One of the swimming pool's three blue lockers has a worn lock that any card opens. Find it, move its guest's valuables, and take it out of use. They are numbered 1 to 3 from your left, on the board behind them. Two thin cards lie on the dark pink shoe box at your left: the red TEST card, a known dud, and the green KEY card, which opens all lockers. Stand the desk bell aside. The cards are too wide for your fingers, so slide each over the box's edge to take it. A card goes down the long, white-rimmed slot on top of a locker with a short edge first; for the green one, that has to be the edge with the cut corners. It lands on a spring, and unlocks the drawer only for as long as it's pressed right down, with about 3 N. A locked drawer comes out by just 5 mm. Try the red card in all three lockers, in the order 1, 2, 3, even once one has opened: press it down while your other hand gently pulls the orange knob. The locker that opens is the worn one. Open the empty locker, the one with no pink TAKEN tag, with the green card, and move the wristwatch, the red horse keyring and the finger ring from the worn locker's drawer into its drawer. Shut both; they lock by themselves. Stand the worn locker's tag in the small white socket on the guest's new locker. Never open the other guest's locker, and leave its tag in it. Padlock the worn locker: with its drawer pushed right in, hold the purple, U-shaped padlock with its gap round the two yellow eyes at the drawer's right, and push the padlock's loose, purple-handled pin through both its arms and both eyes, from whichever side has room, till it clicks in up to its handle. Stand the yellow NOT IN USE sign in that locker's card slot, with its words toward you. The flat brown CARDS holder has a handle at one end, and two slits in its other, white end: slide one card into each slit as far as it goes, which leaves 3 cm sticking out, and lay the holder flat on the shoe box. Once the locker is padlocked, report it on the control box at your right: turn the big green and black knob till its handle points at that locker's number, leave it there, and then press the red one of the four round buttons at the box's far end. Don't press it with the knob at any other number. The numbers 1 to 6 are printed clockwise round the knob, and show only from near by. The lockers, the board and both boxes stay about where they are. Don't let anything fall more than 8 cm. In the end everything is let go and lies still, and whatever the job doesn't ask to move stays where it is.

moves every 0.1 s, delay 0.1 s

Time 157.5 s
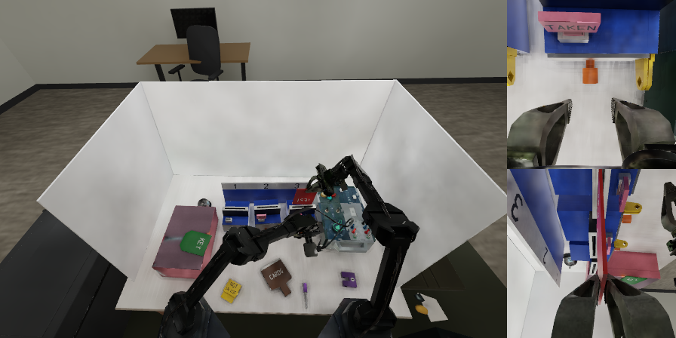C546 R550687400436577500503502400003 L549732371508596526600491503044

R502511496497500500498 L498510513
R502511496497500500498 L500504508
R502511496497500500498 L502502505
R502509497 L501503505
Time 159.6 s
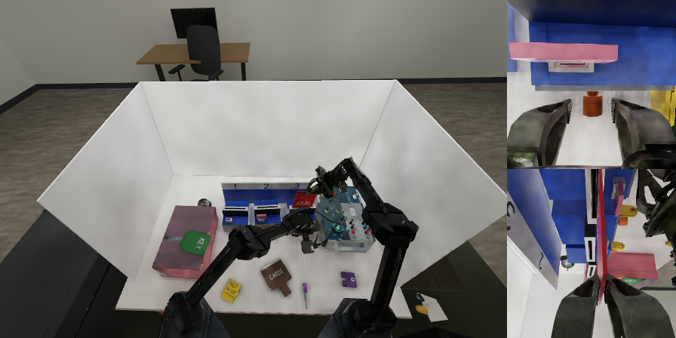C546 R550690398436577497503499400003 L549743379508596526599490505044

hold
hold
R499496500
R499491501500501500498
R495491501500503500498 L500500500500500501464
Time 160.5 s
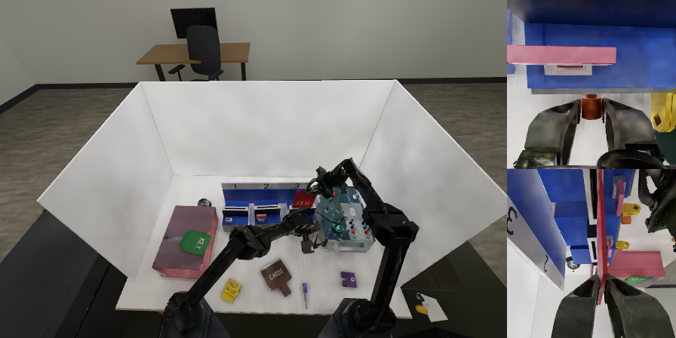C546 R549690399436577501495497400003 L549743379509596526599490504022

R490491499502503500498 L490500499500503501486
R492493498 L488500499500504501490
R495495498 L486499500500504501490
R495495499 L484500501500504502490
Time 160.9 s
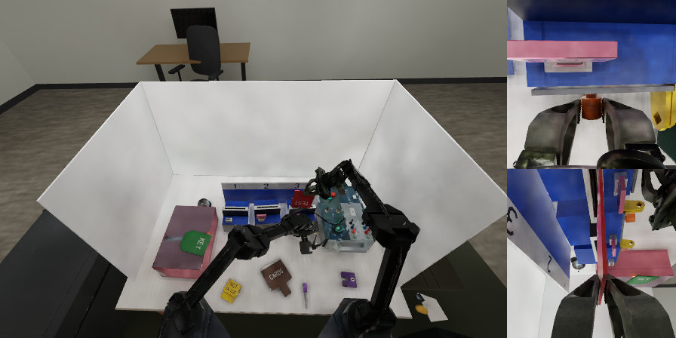C546 R548691399436577503492497400003 L548743378511596526599488500023

R495496499 L483499502500503502490
R496496500 L484500503500502502490
R496496499 L484500505500502502490
R497497500 L483500504499502502490
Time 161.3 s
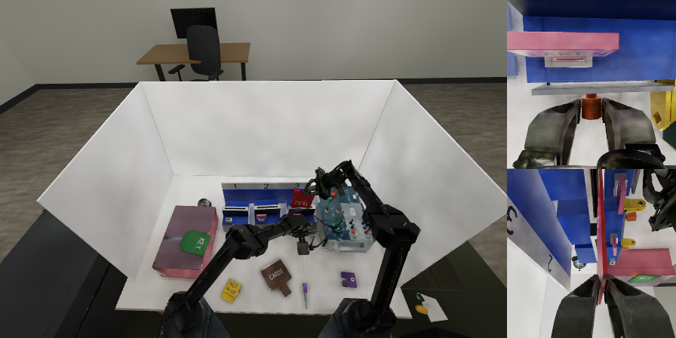C546 R548690399436577503492497400003 L547743378513596526599488496023

R497497499 L483499504
R497496499 L485499504
R497497499 L486500504
R498496499 L489499504
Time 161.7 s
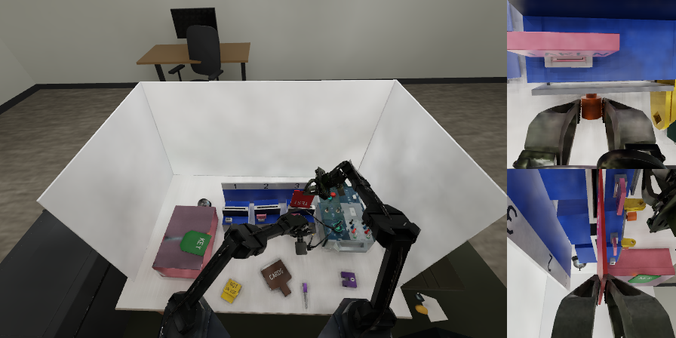C546 R547691399436577503492498400003 L546743378513596526599488494023

R498497499 L491500504
R498497500 L492500504
R498496500 L492500504
R499496500 L492500504
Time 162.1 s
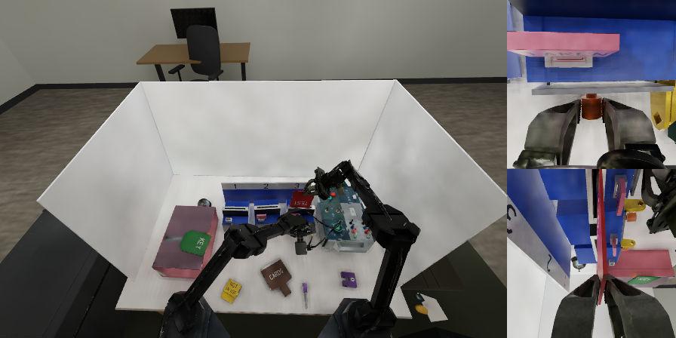C546 R547690399436577503493498400003 L546743378513596525599488494023

R500498500 L493500504
L493499504
L493500504
L494499505
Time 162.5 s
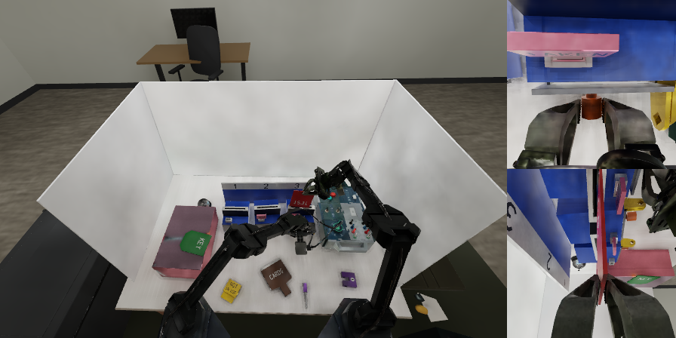C546 R547690399436577504493499400003 L545743378512596525599489494023

L493500505
L494500504
L495499505
L494501504
L496499504
L496500503
L496499504
L496500504
L496500504
L496500504
L496500504
L496500504
L496500504
L497500503
L497500503
L497500503
L496501503
L496501503
R500501500 L496500504
R500502500 L496500504
R500504500 L497500503
R500505499 L497500503
R500505499 L496500504
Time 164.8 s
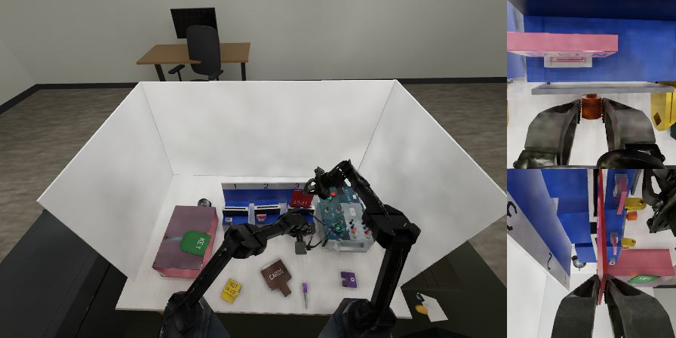C546 R547690399436577504492499400003 L545743378512596525599490494022

R500505499 L497500503
R500507498 L496500504
R500507499 L496500504
R501508499 L497500503
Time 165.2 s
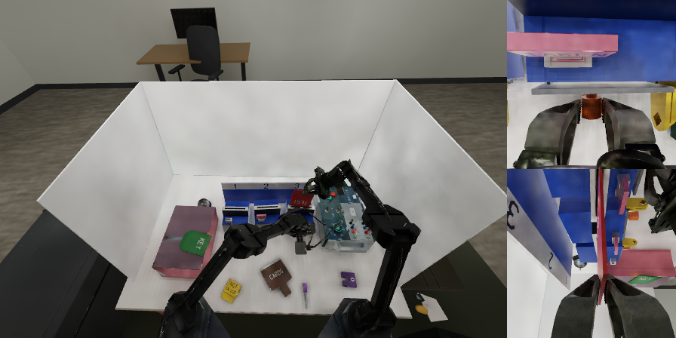C546 R547690399436577505492500400003 L545743378512596525599490494022

R503509498 L496501503
R505509498 L497500503
R507509498 L497500503
R509509498499500500498 L496501503
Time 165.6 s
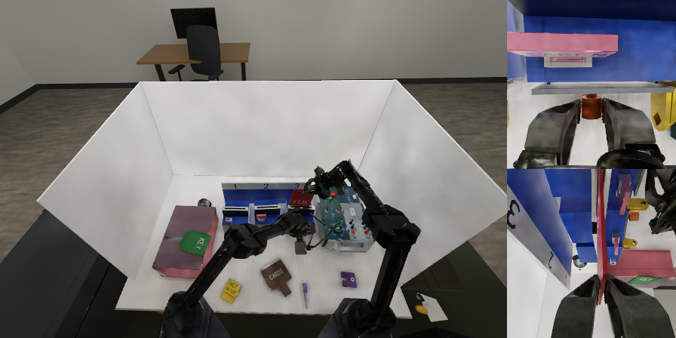C546 R547690400436577505493501400003 L545743378512596525599490494022

R507510498 L497500503
R504508498 L497500503
R503509497 L496501503
R504510497 L496500504
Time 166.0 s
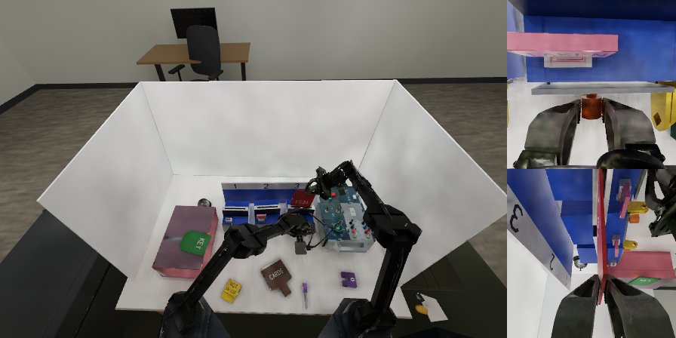C546 R548690399436577505493501400003 L545743378512596525599490494022

R505512498498500499498 L497500503
R504513499498500498498 L497500503
R503515498498500497498 L497500503
R502514498498500497498 L497500503
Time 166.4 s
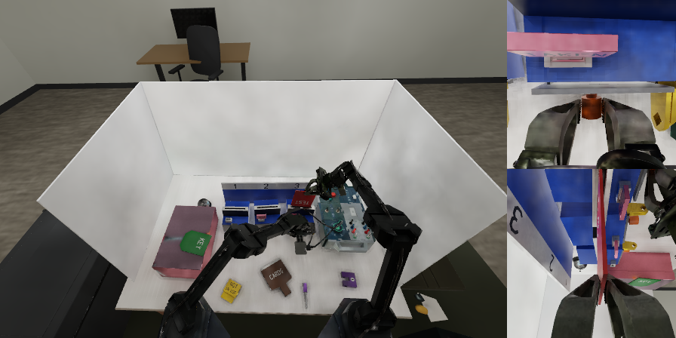C546 R549691399437577505493501400003 L545743378512596525599490494022

R503514499498500498498 L497500503
R504512499 L497500503
R504513499 L497500503
R503512499 L497500503
R503512499 L497500503
R503513498 L497500503
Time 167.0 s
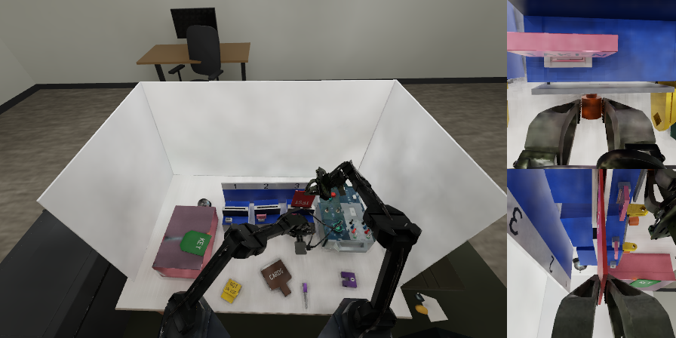C546 R549691399437578505493501400003 L545743378512596525599490494022

R502512499 L497500503
R501504499 L496501503
R501500500 L496500504
L497500503
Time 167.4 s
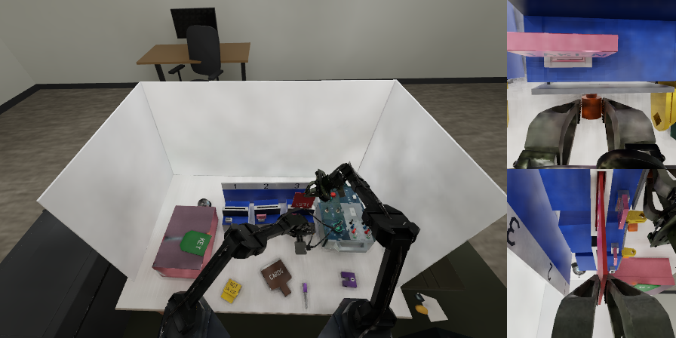C546 R549694399438578504494500400003 L545743378512596525599490494022

L497500503
L497500503
L497500503
L496500504
L497500503
R499505500500501498498 L497500503
R496512500499501496498 L496500504
R495521500499500495498 L497500503
R495526499499500495498 L497500503
R496519499500500497498 L497500503
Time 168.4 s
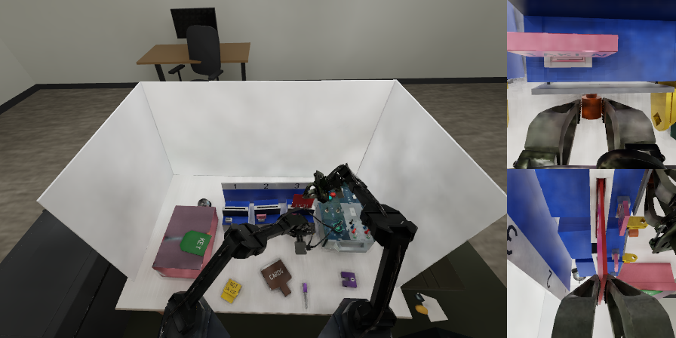C546 R548700399441581504493499400003 L545743378512596525599490494022

R497517499 L497500503
R498516499 L496500504
R498517499 L496501503
R498514499 L497500503
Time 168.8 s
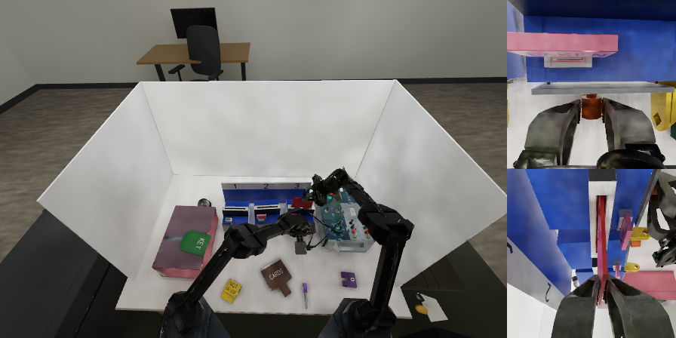C546 R548705399442581504492499400003 L545743378512596525599490494022

R498511499 L497500503
R498507499 L496500504
R499507499 L496500504
R498507499 L497500503
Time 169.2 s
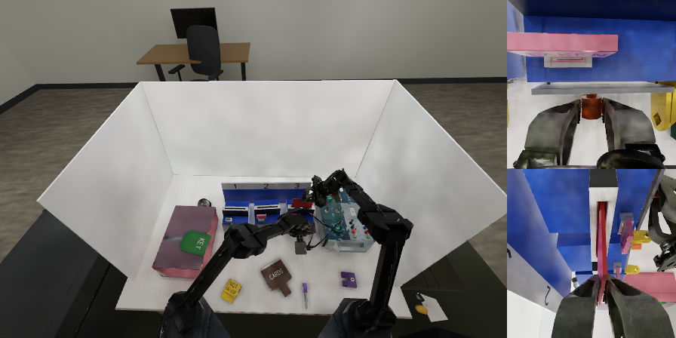C546 R548706399442581504492500400003 L545743378512596525599490494022

R498507499 L497500503
R498507499 L497500500
R498507499 L497501498
R498507499 L498501496
R499507499 L499500495
R498507499 L500500493
R498507499 L500500491
R498507499 L500500491
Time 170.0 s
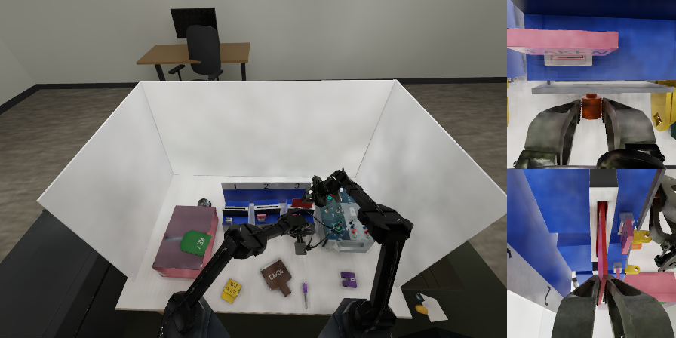C546 R548706399442581504492500400003 L545743377512596526599490494022

R498507499 L501500492
R499507499 L500500493
R499507499 L500500494
R498507499 L501500494
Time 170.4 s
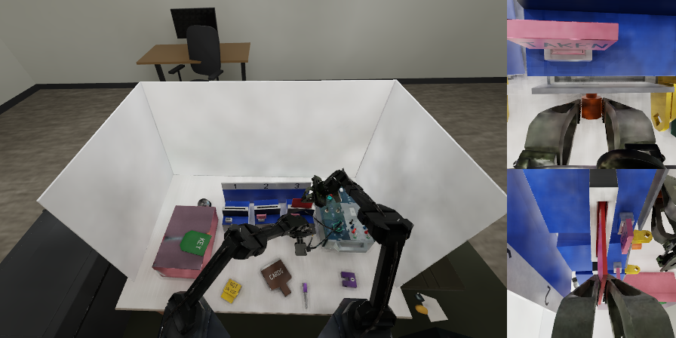C546 R548706400442581504492500400003 L545743377511596526599490494022

R498507499 L500500495
R498507499 L500501494
R498507499 L500500494
R498507499 L500500494
R498507499 L500500494
R498507499 L500500495
R498507498 L500500495
R499507498 L500500495
R498507498 L499500495
R498507499 L500500495
R498507498 L500500495
R499507499 L500500495
R498507498 L500500495
R498507498 L500500495
R498507498 L500500495
R498507499 L500500482
R498506499 L500500469
R498507498 L500500460
R498507498 L500500458
R498507498 L499501458
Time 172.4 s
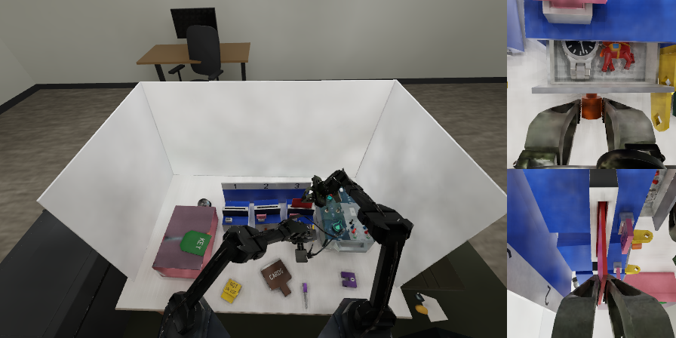C546 R548706400442581504492500400003 L544743368511596526599490494022

R498507498 L499501457
R497501500 L499501463
R496496501 L500501468
R496491501 L501500478
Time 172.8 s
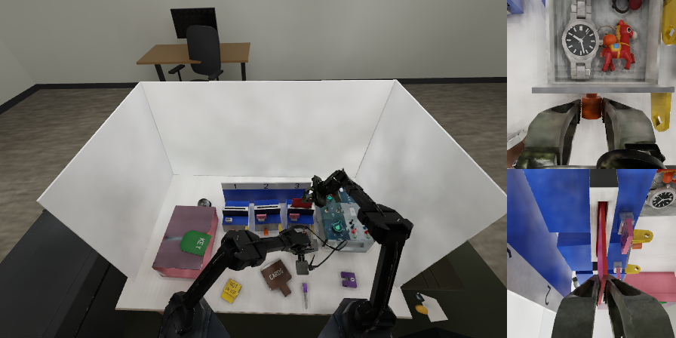C546 R548706400442581504492500400003 L543743357511596526599490494022

R497487501 L502501484
R498484501 L501500488
R497481502 L502501488
R497477501 L502501489498499499523
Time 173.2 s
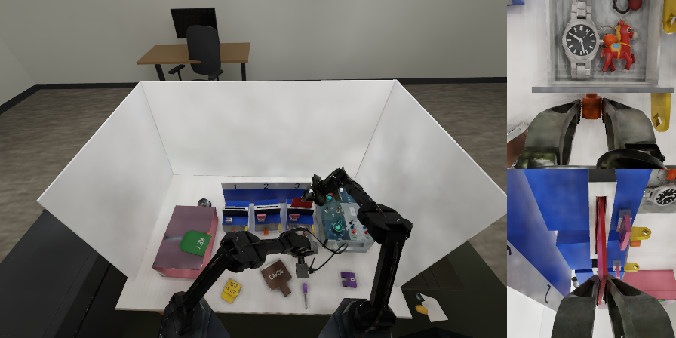C546 R548704400442581503492498400003 L543743356511596527599491494022

R498473501503499499498 L503500489499500499523
R498469501503499499498 L504500489499501499516
R498468501503499500498 L510498487
R497467501503499500498 L510498489
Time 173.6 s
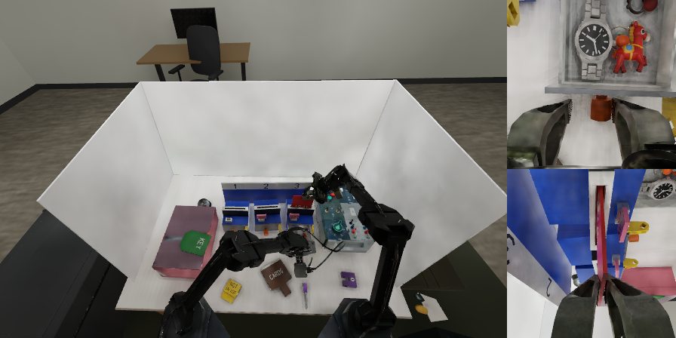C546 R548699400443582502492497400003 L540744356509596525600491497044

R496466501503499500498 L509498491
R496469501503499500498 L507490493
R496474501504499500498 L505484496
R496478500504499500498 L502483497
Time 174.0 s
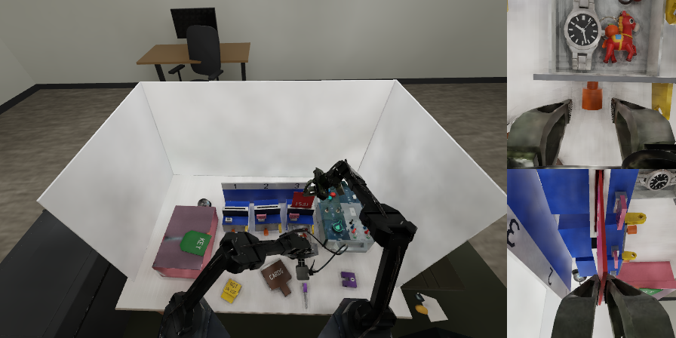C546 R548693400443582502492497400003 L543741353511596525599490495044

R496480500503499500498 L501486497
R496481501503499500498 L501488497
R495482501503499500498 L501491497
R495483501504500500498 L501494497
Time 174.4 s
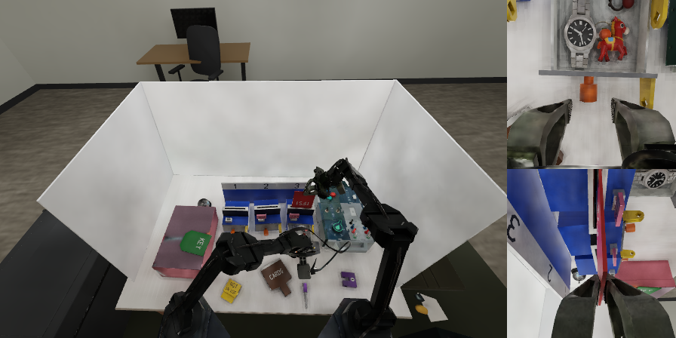C546 R548692399443582502492497400003 L543737353511596525599490496044

R495483502504500501498 L501494498
R495484502503500501498 L501496498
R495483501503499501498 L501497499
R495481501504499501498
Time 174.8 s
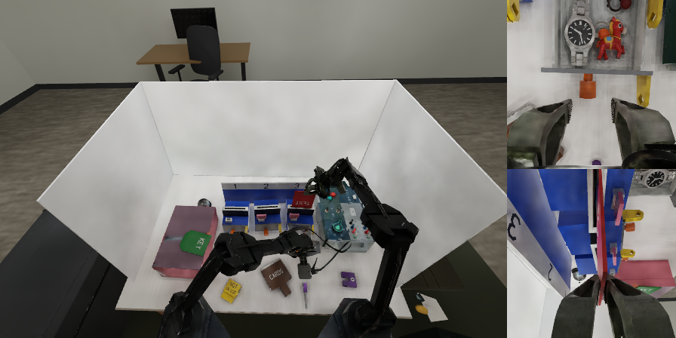C546 R548691399443582502492497400003 L543735352511596525599490496044

R495481502504499500498
R495482503504500500498
R495483503504499501498
R495484502504499501498
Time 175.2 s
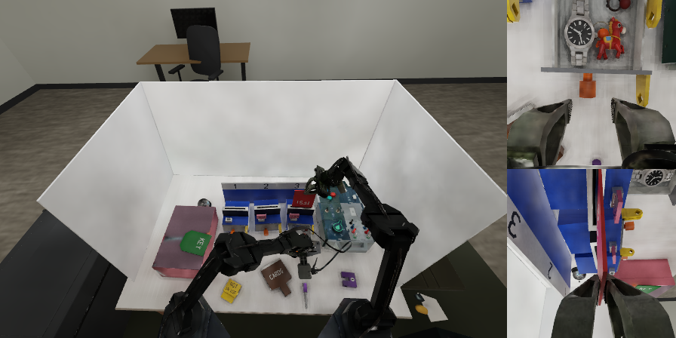C546 R548690399443582502492497400003 L543735352511596525599490495044

R495484502504499501498
R496485503504500501498
R495485502504500501498
R496488502503500500498
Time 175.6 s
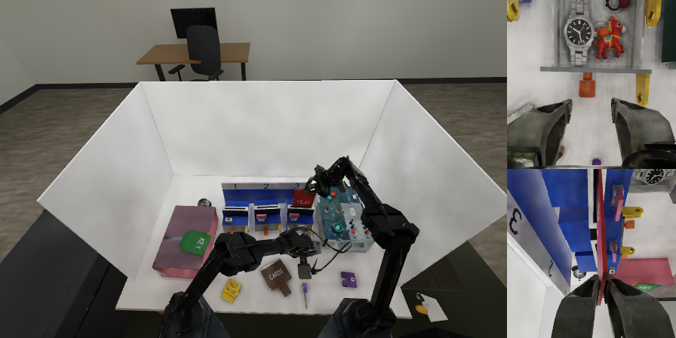C546 R548688399443582503492498400003 L543735352511596525599490495044

R497493501
R497497500
R497499500
R498500499
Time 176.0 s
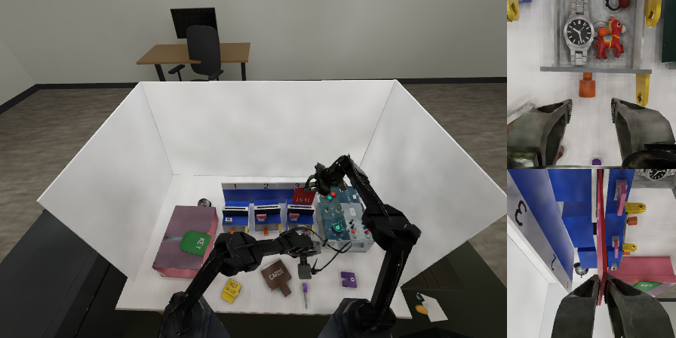C546 R548686400443582504492500400003 L543735352511596525599490495044

hold
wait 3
L500511507
L499521514
L498526513
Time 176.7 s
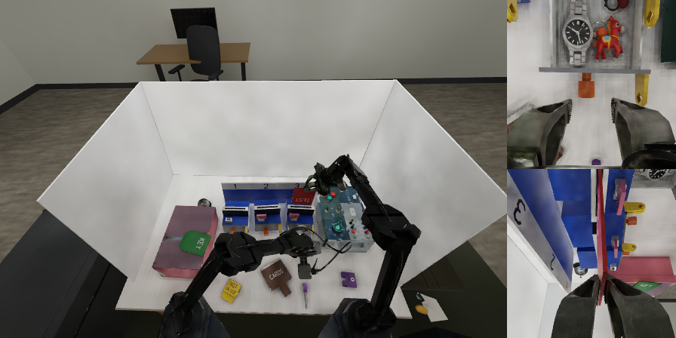C546 R547686399443582504492500400003 L544736352512596525599490494044

L496526512
L497518508
L498512505
L498507503
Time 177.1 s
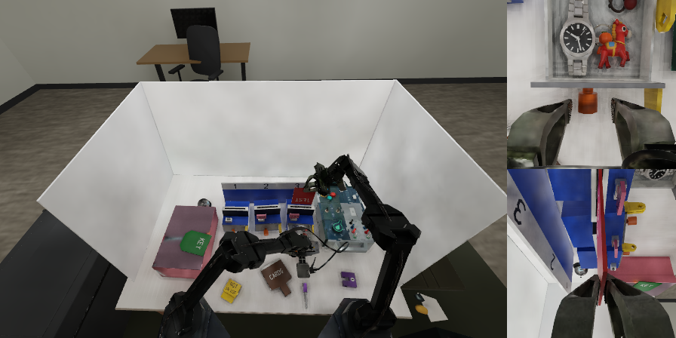C546 R547686400443582504492500400003 L544741355512596525599489494044

L497506503
L497506503500500501464
L498505503500500501464
L499503502500500500477
